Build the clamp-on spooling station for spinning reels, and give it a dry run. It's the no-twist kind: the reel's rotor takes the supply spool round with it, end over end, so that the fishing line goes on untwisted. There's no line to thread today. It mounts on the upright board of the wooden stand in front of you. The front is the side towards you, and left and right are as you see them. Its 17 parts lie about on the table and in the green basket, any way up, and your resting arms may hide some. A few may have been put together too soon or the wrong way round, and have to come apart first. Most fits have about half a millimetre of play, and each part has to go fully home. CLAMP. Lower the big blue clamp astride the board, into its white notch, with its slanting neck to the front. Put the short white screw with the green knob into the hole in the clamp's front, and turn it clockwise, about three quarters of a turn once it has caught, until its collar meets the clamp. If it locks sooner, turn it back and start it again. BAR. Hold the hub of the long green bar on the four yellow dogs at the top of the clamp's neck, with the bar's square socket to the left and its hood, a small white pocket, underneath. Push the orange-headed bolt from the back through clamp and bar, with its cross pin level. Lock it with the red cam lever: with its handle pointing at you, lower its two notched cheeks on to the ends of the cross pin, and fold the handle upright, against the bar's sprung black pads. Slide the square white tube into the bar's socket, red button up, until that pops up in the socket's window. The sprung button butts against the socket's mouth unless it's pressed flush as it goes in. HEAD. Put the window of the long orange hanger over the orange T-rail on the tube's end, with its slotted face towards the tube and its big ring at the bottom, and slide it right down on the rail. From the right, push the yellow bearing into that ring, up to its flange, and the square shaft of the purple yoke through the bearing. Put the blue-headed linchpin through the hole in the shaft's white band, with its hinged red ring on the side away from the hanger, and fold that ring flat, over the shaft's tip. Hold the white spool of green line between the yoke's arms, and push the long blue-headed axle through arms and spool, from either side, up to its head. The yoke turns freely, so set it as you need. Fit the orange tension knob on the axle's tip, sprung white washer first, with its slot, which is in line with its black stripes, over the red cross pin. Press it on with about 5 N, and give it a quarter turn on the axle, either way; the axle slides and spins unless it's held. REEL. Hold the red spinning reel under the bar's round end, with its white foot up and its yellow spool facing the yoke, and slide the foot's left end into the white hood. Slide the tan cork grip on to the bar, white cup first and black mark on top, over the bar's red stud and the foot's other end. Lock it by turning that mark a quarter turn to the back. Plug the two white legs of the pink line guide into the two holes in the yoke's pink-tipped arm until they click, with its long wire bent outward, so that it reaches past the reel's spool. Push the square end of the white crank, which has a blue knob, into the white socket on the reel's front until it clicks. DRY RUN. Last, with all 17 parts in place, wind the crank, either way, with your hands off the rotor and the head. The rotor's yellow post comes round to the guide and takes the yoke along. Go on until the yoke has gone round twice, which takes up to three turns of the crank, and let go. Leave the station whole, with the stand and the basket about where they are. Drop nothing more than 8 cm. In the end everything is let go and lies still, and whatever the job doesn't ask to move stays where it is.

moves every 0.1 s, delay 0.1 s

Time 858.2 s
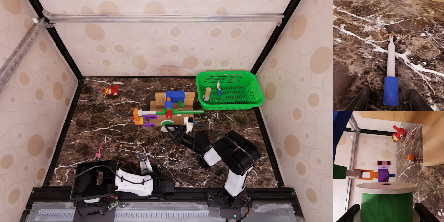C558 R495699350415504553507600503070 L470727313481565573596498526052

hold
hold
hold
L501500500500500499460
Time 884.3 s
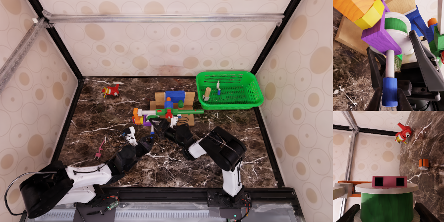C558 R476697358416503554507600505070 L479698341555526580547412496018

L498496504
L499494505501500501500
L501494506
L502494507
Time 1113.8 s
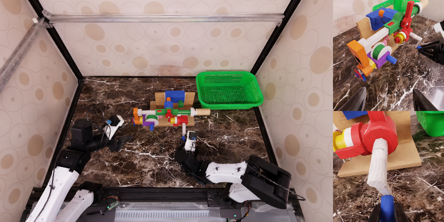C558 R516710341487542590597526502016 L454673335570545556563499422060

R477475497
R484469498
R487463498502500502500
R495459500502500503500
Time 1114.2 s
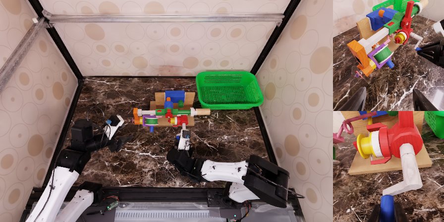C558 R510705340486545588597523504016 L454673335570545556563499422060

R502459501502501502500
R507461502502500502500
R512465502502500502500
R518477501
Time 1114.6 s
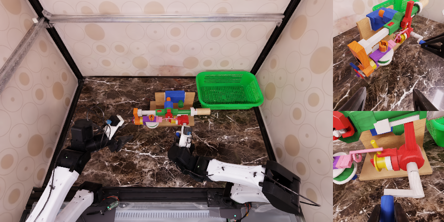C558 R510694339483543589596527505016 L454673335570545556563499422060

R520486501
R519494500
R516498499
R513501500
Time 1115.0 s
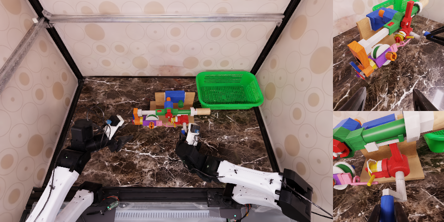C558 R517689340483541590595529505016 L454673335570545556563499422060

R512502500499500498500
R511502500
R510503500499501498500
R510503500500501499500
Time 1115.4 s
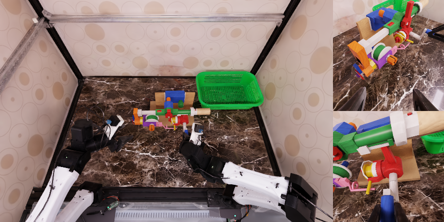C558 R520689340483541590595530505016 L454673335570545556563499422060

R510503501
R507503501
R503501501
hold
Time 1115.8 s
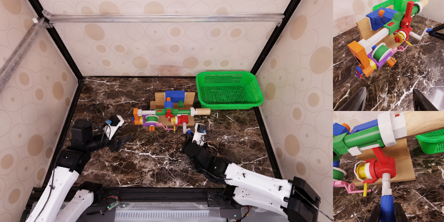C558 R523690340484541590596529504016 L454673335570545556563499422060

hold
R500501499500500500540
R500501498500500500540
R504505496498502498523
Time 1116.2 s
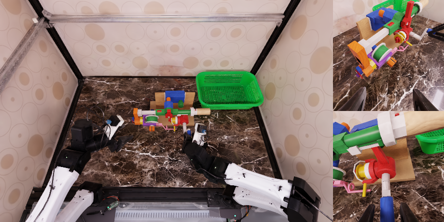C558 R523690340484541590596529504043 L454673335570545556563499422060

R508506495497503496500
R509499490499504497500
R509489486501505500500
R507482482502504502500
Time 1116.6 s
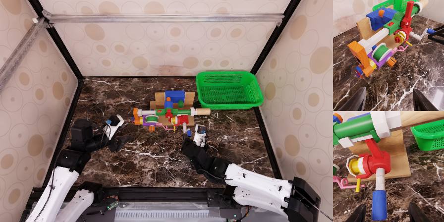C558 R524692338486544589597525503055 L454673335570545556563499422060

R508478482502505503500
R506476483503504503500
R504476483503503504500
R504482486502503503500
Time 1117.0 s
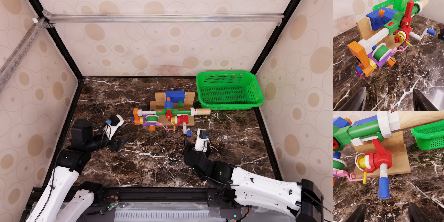C558 R525688332484543589596527504055 L454673335570545556563499422060

R504486490502503502500
R504489492501503501500
R503490492
R503488495502503502500
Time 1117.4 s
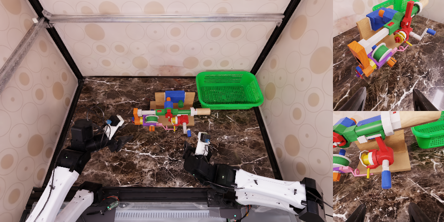C558 R525687328483543589596527505055 L454673335570545556563499422060

R503488498502503502500
R503488501503503502500
R502488501503503503500
R501488501503503503500
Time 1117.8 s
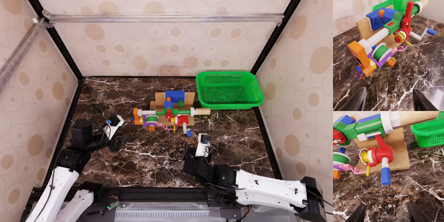C558 R525687327483544588596527505055 L454673335570545556563499422060

R501488501503503502500
R500489501502502502500
R500492501
R500498501
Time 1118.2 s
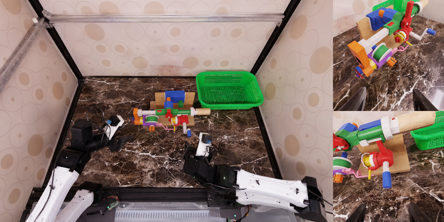C558 R525684327484541590596529504055 L454673335570545556563499422060

R501501500
hold
hold
hold
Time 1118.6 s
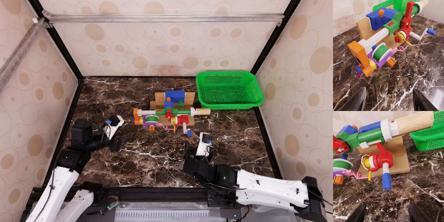C558 R526684327485541590596529503055 L454673335570545556563499422060

hold
hold
hold
hold
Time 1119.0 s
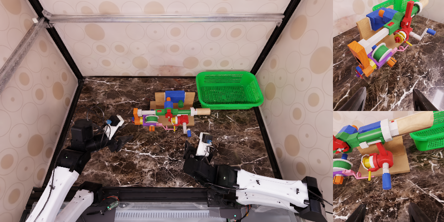C558 R526684327485541590596529503055 L454673335570545556563499422060

hold
hold
hold
hold
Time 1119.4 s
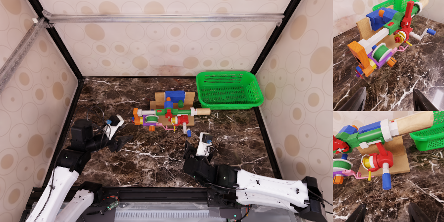C558 R526684327484541590596529503055 L454673335570545556563499422060

hold
hold
hold
hold
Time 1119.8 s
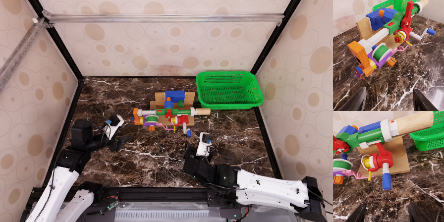C558 R526684327484541590596529503055 L454673335570545556563499422060

done
